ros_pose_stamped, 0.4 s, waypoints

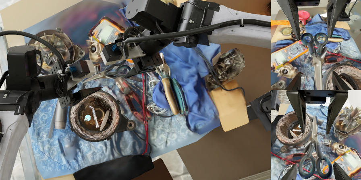R 285 -4 174, 4 68 -73, 100 -7 -1, 60. L 291 79 153, -14 -84 -52, -99 14 3, 51. Camera 85 69 1036, 15 -8 -99, -47 -88 0
right_pose: {position: {x: 0.2852, y: -0.0037, z: 0.1741}, orientation: {x: -0.680, y: -0.633, z: -0.266, w: 0.256}}
right_gripper: {position: 0.0598}
left_pose: {position: {x: 0.2913, y: 0.0792, z: 0.1531}, orientation: {x: 0.576, y: -0.655, z: 0.310, w: 0.378}}
left_gripper: {position: 0.0512}

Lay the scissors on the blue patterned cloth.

right_pose: {position: {x: 0.2855, y: -0.0040, z: 0.1740}, orientation: {x: -0.681, y: -0.633, z: -0.266, w: 0.255}}
right_gripper: {position: 0.0484}
left_pose: {position: {x: 0.2899, y: 0.0792, z: 0.1520}, orientation: {x: 0.576, y: -0.655, z: 0.308, w: 0.380}}
left_gripper: {position: 0.0024}
